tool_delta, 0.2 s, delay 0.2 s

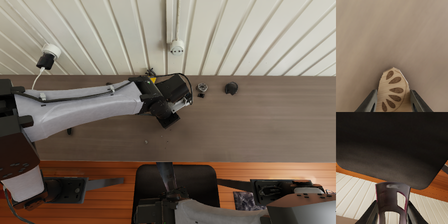R 22 630 -86, 3 100 4, -96 4 -29, 39. L 3 521 207, 23 96 12, 54 -2 -84, 48. Camera 551, 0 91 41, 100 0 0

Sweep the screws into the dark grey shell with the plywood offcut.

R497510486494498499461 L524517505507501487455
